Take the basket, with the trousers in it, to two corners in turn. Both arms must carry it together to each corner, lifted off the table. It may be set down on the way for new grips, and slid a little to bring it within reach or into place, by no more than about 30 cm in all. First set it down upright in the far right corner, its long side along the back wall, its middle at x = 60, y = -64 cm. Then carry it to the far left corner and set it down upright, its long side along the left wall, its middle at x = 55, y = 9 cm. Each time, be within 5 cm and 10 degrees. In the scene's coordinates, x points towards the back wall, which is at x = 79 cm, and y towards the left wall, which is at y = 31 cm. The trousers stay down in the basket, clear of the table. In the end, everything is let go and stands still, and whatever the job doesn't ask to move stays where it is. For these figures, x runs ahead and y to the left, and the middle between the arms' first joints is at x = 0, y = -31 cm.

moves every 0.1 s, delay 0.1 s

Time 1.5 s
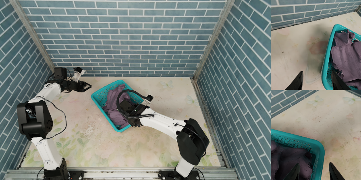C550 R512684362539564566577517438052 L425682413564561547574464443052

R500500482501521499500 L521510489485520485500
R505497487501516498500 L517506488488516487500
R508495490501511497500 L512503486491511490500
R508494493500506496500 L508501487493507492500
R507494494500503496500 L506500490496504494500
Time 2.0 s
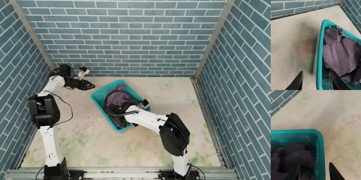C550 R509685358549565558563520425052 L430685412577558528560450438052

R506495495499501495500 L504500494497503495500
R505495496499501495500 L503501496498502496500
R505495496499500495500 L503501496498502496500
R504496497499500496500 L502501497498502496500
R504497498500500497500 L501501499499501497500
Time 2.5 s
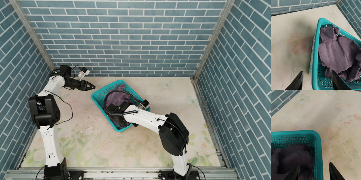C550 R510685357550565557562518424052 L431685410579556525557447437052

R503497500
R501497501
R500498502
R500498502
hold
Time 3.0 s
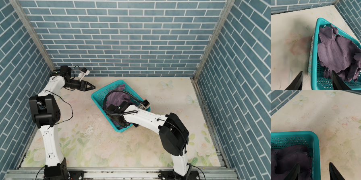C550 R511684357552565556562517423052 L431685410580555524556446437052

hold
hold
hold
R498509500501500501500 L502502501
R496517500502501502500 L504504503500501501500
R495528500503502503500 L509514502
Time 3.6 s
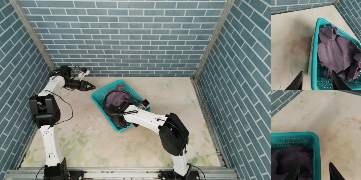C550 R511685357551564557562518424052 L431685410580555524556446437052

R496536500504502503500 L513523501
R496534501503502503500 L514530497
R496527502503501503500 L517531494
R496517503503501503500 L515522495
R498513501502501502500 L512511498504500502500
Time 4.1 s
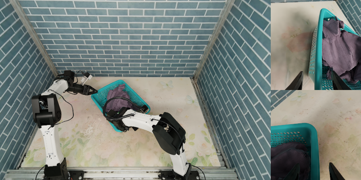C550 R510695357552563558561521423052 L435697407581555521555442440052

R499509500 L507499502505500502500
R500507499 L505492503505500502500
R501506499 L504488503505500502500
R502505499 L504489502504500502500
R502505499 L504489501503500502500
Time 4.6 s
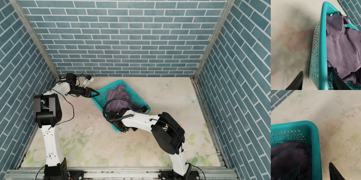C550 R509696358551563559560523423052 L435700408581555522555444438052

R502505499 L504490500503500502500
R502505499 L502492500
R501503499 L500496500
hold
L499504500
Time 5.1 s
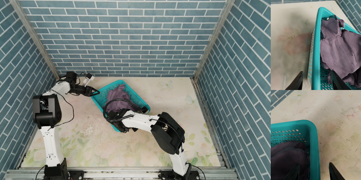C550 R510697357552563558560522423052 L437696408580555524556447436052

L499504499
L499503499
L500503499
hold
hold
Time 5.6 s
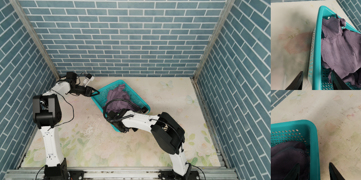C550 R510697357552563558560522423052 L437697408580555524556446437052

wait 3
R500500500500500500460 L500501500499500500460
R500500500500500500460 L500501500499500500460
R500500500500500500466 L500501500499500500467
R501501498499500500485 L499501501500499501484
R501501498499500500486 L499501501499499500484
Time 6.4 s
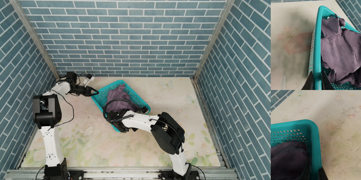C550 R509697358551562559560524423015 L437697407580555523555447436016

R501501499499500500486 L499501501499499500485
R501491499 L499489501
R501481499 L499478501
R505468501499499500490 L501463501499498500490
R509456504499498499490 L504450502500497500490
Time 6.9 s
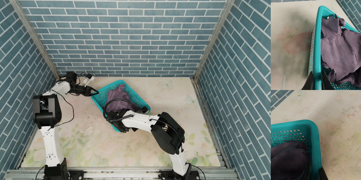C550 R509697357551564558559523423015 L436696407579557522556446437016

R526451516500493498490 L516446504501493499490
R542448526501489498490 L526445505502490497490
R556454536502484498490 L537448506504486497490
R560460544504482498490 L540454508506484497490
R559468552505480498490 L538462510507482497490
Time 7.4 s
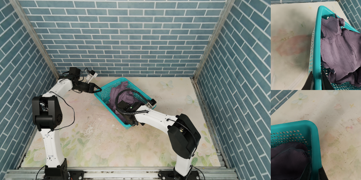C550 R522688362545568558564520426015 L445688406576560525562445445016

R555472558507480498490 L538466514509482497490
R553471562509479498490 L539465516511481497490
R553468564511479498490 L540460518514481498490
R553463565513479498490 L541455519516481498490
R554458566514479499490 L543452521518481498490
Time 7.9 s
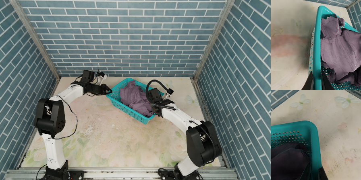C550 R549690379530574560579516441015 L464690403566565537575443466016

R553456568516478499490 L544451522519481498490
R550457572516478500490 L543453523519481499490
R548456576517477500490 L544453524520480499490
R549452577518477500490 L547452526521481499490
R552449577519478500490 L553452528521481499490
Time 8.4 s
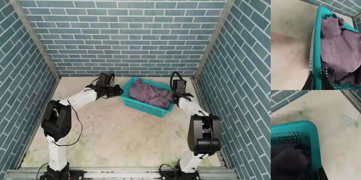C550 R571691397512576563590519460015 L483687401553568550583446485016

R554450575519479500490 L557457529520482499490
R555454571517479499490 L559464526518482499490
R553459567515478500490 L560469521515482500490
R551467564514478500490 L561477517513482500490
R550473561513478500490 L562483514512481500490
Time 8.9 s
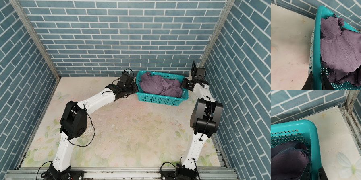C550 R595688422495572569595524482015 L508683406539563567586449498016

R539484549512481500490 L550496510510484500490
R529495537511484500490 L539506507509487501490
R514502519509489500490 L519513504507492501490
R505501511509492500490 L507514505507495501490
R500494508511495499490 L500510507508497501490
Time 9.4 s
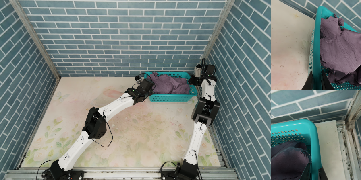C550 R608696434485570570597525496015 L524692407529561574585448509016

R498502506509496500490 L497514507507498501490
R497505504507496501490 L496514505505498502490
R496509504504496501490 L495516503503499502490
R495509502503496501490 L494512502501499503490
R495508501501496502490 L494509501500499504490
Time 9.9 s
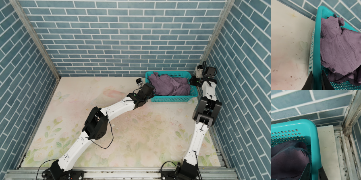C550 R609697436486565575597523498015 L525697408530555578584446505016

R495508499500496502537 L493507500499499504536
R494508499500496502537 L493507500499499504536
R494507500501496502529 L493506501499499503528
R493501504503496502500 L494504501500499503500
R494496506504496501500 L495502502
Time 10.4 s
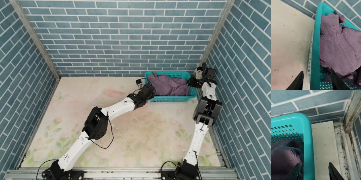C550 R609700434485567573597524497051 L525698407529557577585448506050

R494496505504496501500 L496500502
R495496505503497501500 L497499502
R496497504503498501500 L498499502
R497498504 L499498502
R498498503 L500498501
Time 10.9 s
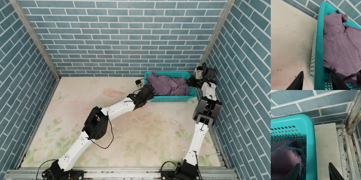C550 R608699435482565574597525501051 L524699408527557578586449507050

R499498502 L501497501
L501497500
L501498500
L501497500
L501498500
L501498500
L501498500
L501498500
L501498500
L501498500
L501498500
R501500500500500500460 L501498500500500499460
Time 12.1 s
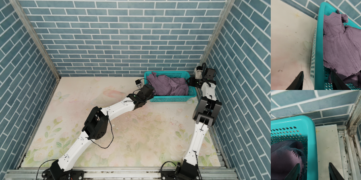C550 R608699436482564575597525502051 L523699408527557578586450507050

R501500500500500500460 L501498500500500499460
R501500499499500500466 L501498500500500500467
R507503497498502499484 L499504498499501503480
R507502497499501498485 L500503498500502504481
R507503497499501498485 L500503498500502504481
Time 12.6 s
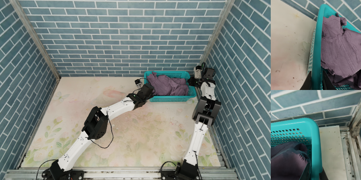C550 R606698436481563575596526503016 L524698408528556578584446508019

R507491497 L500490498500502504490
R507480497 L500478499500502504490
R505464498 L499461499500502504490
R505447499 L500449501501502502490
R491438489504505497490 L483449502503507500490
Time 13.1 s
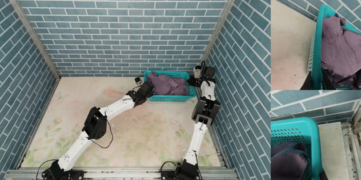C550 R605698435479568571596529500015 L523692408526559577586449510019

R477434478507509495490 L465453503503511499490
R462443462507515494490 L445464502502516499490
R453428464514517493490 L435456509506519498490
R450425468518519491490 L433456516510520495490
R450427472520519490490 L436459520513520494490
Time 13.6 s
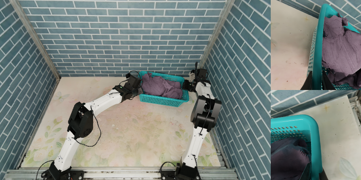C550 R589697419487577563594530483015 L504687405534567566588452503018

R452432473521519489490 L442462522514521494490
R453437472520518489490 L445464521515521493490
R452440472520518489490 L447465520514521493490
R450442472520517489490 L447464518514520493490
R449445472519517489490 L448463517514520493490
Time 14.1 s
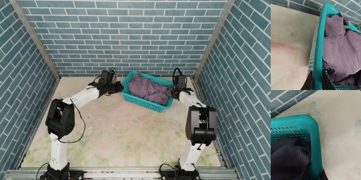C550 R561693400508577563587525458015 L475687411553566553584449480018

R448449470518516489490 L449465514513519493490
R447455467515516489490 L451468511511519494490
R448461462513517489490 L454471507509519494490
R450468460511518489490 L458476507508520494490
R453473458509519487490 L463485507506520493490
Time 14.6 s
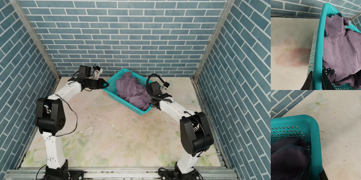C550 R532689388522571566577528443015 L450683415564562545577450460018

R463483462506517486490 L472499506504519493490
R468496466504515487490 L476511504502516494490
R486507474503511488490 L488521502501512494490
R501509482503508487490 L500524501501509494490
R513505492505505487490 L508520503502506494490
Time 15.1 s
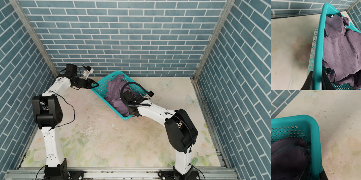C550 R513695377533571562568527432015 L436690417571561534569448449018

R517503497506503487490 L511518504504504494490
R518500500507502487490 L511515505505503494490
R519498502507502486490 L510514506505503493490
R517495503506501488490 L509509506504503495490
R516495502504501489490 L508507505503502496490
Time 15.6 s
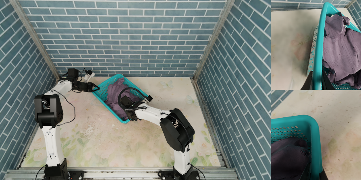C550 R514699376536569562568527431015 L437696416573559534567448447018

R516495502503501489537 L508506506503502496534
R516495501503501489537 L508506505503502496534
R515495501503501490529 L508505505502502496527
R511492502504502494500 L508506502499501495500
R508490503504502497500 L508508499497501495500
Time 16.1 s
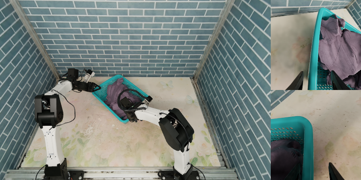C550 R516700376541566563570521432051 L437695418573557536566451443050

R505492502503502498500 L506508498496500495500
R503494501 L504507497495500496500
R501496500 L502503498496499497500
R500497499
R500498499 L500498500
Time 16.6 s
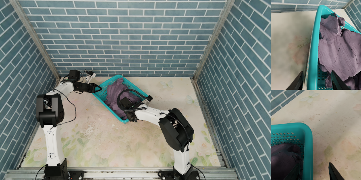C550 R518698376544563564570521432051 L439698417576556534564446445050

R500498499 L499498500
R500498499 L499498500
R500498499 L499498500
R499498499 L499498500
R499498500
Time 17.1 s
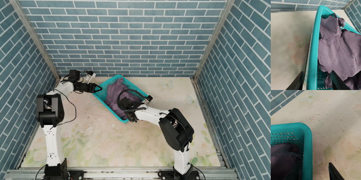C550 R518698376544563564570520432051 L439698417576555534564446445050

R499498500
R499498500
R499498500
R499498500
hold
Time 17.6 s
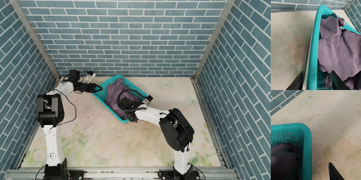C550 R518698376544563564570521432051 L439698417576555534564446445050

hold
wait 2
R498493501 L494492505
R498485502 L489486509
R499472502500498502500 L484475514501499501500
R501463501500496502500 L480474514500498501500
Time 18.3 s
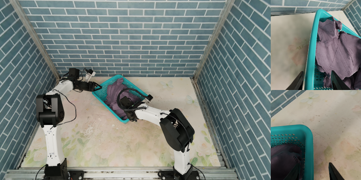C550 R517696376544563564570521432051 L439693419576555534564447444050

R507465505499487505500 L482483502497488503500
R510472511498478507500 L486492490495479504500
R511486517497470508500 L493498480494471506500
R504497521498465509500 L495482486501467508500
R494502525499461510500 L499470494508465509500
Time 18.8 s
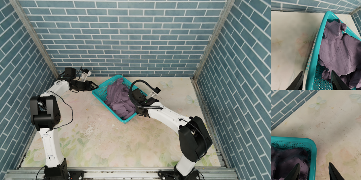C550 R524682378527567570577529443051 L433691414566562541575446461050

R488503527500458511500 L498470497510464509500
R485500527501457512500 L497476497509463509500
R484497526503456513500 L493483496507461509500
R482497524504456514500 L491488494506460509500
R481499522504456514500 L490489491506459508500
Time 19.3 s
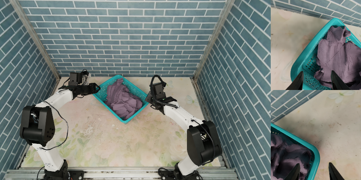C550 R529683387485570569588541478051 L438686405535568564591459493050

R480503522503456514500 L490488489506458508500
R480503524503455514500 L489488488507458508500
R481502523504455515500 L489489486507457509500
R483503520504456516500 L487493482506457509500
R483507515502456516500 L486497478504457510500
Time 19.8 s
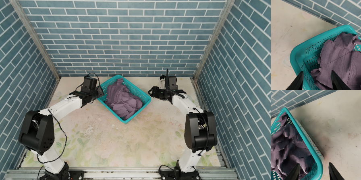C550 R529684397450565557583554512051 L442685399505569573591468525050

R484511511501457516500 L486498477504457510500
R481518501500462515500 L488507483504461509500
R478526490500467513500 L489521487504466509500
R476530479499477511500 L487532492502475508500
R476530478499485508500 L487532497502482507500
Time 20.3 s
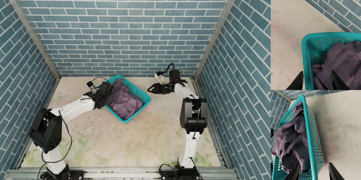C550 R527688403424556532565564542051 L445689392472567569578474557050

R479525481500490507500 L489521502504488505500
R480521486501493506500 L491515503504492505500
R485509494504494505500 L493509503504494504500
R490503499504496505500 L493507501504495505500
R492499501504496505500 L493506500503496505500
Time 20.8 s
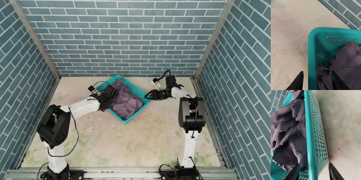C550 R522697397420555524560567544051 L444696393465566566573475564050

R493499499503496505500 L493505500503496505500
R493499498503496505500 L494504500502496505500
R493500498502496505500 L494504500502496505500
R494501498502497504500 L494504499501497504500
R495502498501497503500 L495502499501498503500
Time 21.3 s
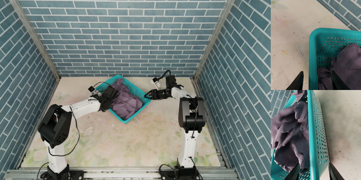C550 R521696398419553524558567547051 L443697393462564566572476565050

R497503498 L497500500
R498503499
R499504500
R500505501
R500505501
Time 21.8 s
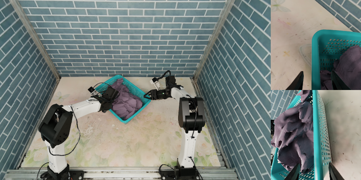C550 R520695397417550523555568549051 L442697393459563566572477566050

R501505501
R501504501
hold
hold
hold
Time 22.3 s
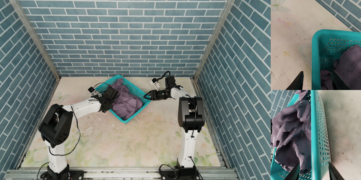C550 R520697397417551523555568549051 L442697393459563566572477566050

hold
R501499501500501499460 L501499500500500499460
R501499501500501499460 L501499500500500499460
R501499501500501500466 L501500500500500499467
R500499500502499499482 L501499501500501499485
R500499500504498499484 L501499501500501499486
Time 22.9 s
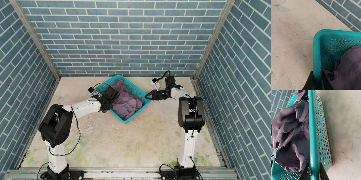C550 R520697397417551523556570545017 L441697393459563566572477566015

R500498500504498499484 L502499501500501499486
R500498500504498499484
R499487500504498499490 L501488501
R500475500504498499490 L501476501
R495460499504499500490 L497461503
R491445500505500501490 L492448506501502499490
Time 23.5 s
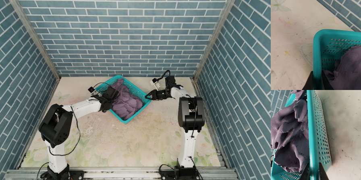C550 R521696397418554521557570542016 L442696392459564565572479566015

R473441498507504502490 L475444515503507499490
R455438494509509502490 L459444523504512498490
R437442491510513502490 L441447530505516498490
R427449491511516503490 L434452536507519499490
R423456495512518504490 L432460543509520499490
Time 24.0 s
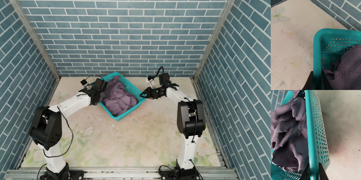C550 R506687393424558529565568533016 L427687398468570564578482559015

R423461496512519505490 L434464547511522500490
R423461497512520505490 L438464548513523500490
R424459498513521505490 L441463550514523499490
R425458499513522505490 L446463552514524499490
R426459501512523506490 L449462555515524500490
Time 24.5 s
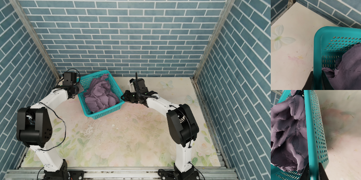C550 R478686388434561543573565520016 L402687409485573566588480543015

R422461504512521506490 L447461553515523501490
R419466502511520507490 L446464549514522501490
R419470499509520507490 L448469544512521501490
R421473495507520506490 L452474539510522501490
R423479493506520506490 L455483534508521501490
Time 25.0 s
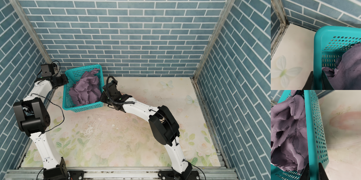C550 R448683389448558562578562508016 L379683427504569573595474519015

R424484491505520506490 L458489531507521501490
R440497489504518506490 L471502522506518501490
R457507486503515506490 L483514514504516501490
R477513488502511505490 L497520508503512501490
R486512495503508505490 L502518509504509500490
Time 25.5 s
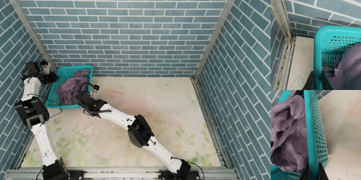C550 R422690387460557572579561495016 L361689437517567572596473501015

R491508499504505505490 L503509508506506501490
R492505501506504506490 L502502508508505501490
R493509501506504505490 L502505507508504501490
R494512499506503503490 L503508504506504500490
R496509498505502500490 L504508501503503499490
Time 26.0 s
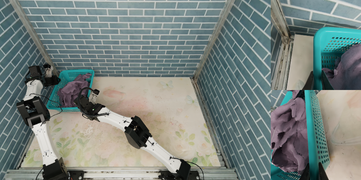C550 R420696387460555573575566491016 L361696439519565573597475497015

R498506497505501498490 L505508500501503498490
R499505496504501496536 L506508498500503498537
R499505496504501496536 L506508498500503498537
R500505496503502498528 L506508498500503498529
R502504500501505501500 L504502500501503499500
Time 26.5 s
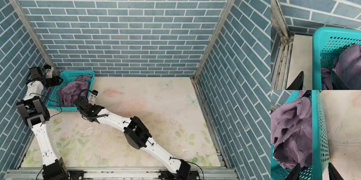C550 R418697385459553574578563498051 L361698439520565573597474496050

R505503505500506503500 L503498501
R506500507499506504500 L502497501
R505500505499505504500 L501498501
R502500503499503503500
R501498501
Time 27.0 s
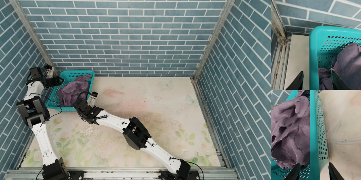C550 R419699385461552576577564495051 L362698439522564574596474494051

hold
hold
hold
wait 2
R507492500 L498492499
R513485500 L498484499
